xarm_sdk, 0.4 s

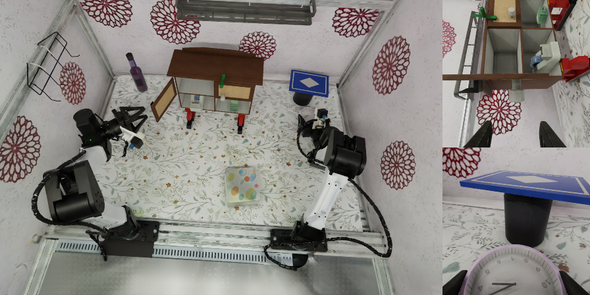R 514 -385 57, 98 18 -13, 18 -98 1, 81. L 373 282 214, 65 -75 -7, -4 6 -100, 45. Camera -122 -21 935, 46 1 -89, 5 -100 1
right.set_servo_cartesian([514.0, -384.9, 56.8, 177.1, -82.7, 13.4])
right.set_gripper_position(739)
left.set_servo_cartesian([372.8, 281.5, 214.3, -94.0, 0.5, -139.2])
left.set_gripper_position(408)

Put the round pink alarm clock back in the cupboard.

right.set_servo_cartesian([513.5, -386.1, 56.3, 177.1, -82.9, 13.3])
right.set_gripper_position(627)
left.set_servo_cartesian([372.6, 281.4, 214.2, -94.0, 0.4, -139.3])
left.set_gripper_position(418)
